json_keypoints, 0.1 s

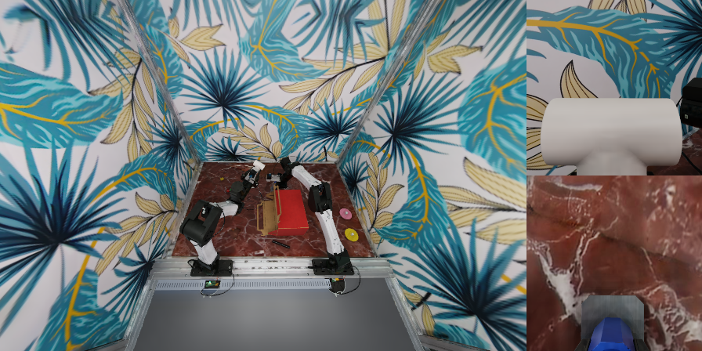R 480 -41 39, 2 47 -88, 100 -2 1, 25. L 444 86 261, 87 -47 18, -40 -86 -31, 35. Camera -105 62 890, 63 -2 -78, -1 -100 2
{"right": {"points": [477.7, -96.9, 144.5, 457.3, -40.1, 38.3, 502.2, -41.0, 38.7]}, "left": {"points": [339.7, 141.6, 239.3, 432.5, 61.9, 252.6, 454.5, 109.3, 269.8]}}

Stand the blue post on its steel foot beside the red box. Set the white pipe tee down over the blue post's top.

{"right": {"points": [474.9, -96.4, 146.5, 465.8, -40.4, 40.3, 485.8, -40.5, 40.4]}, "left": {"points": [340.9, 141.2, 243.8, 440.5, 76.9, 264.9, 448.3, 94.2, 271.3]}}
